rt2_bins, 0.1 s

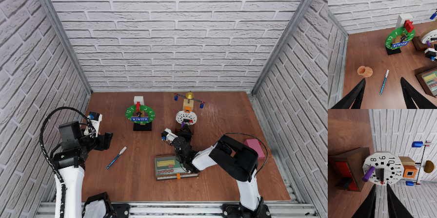R 386 -63 111, 97 -18 -13, 13 -2 99, 22. L 272 319 239, 76 -17 -63, -21 -98 2, 73. Camera -108 50 896, 62 0 -79, 0 -100 0

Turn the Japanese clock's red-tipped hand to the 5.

0 128 128 128 128 128 128 199 128 128 128 128 128 128 59
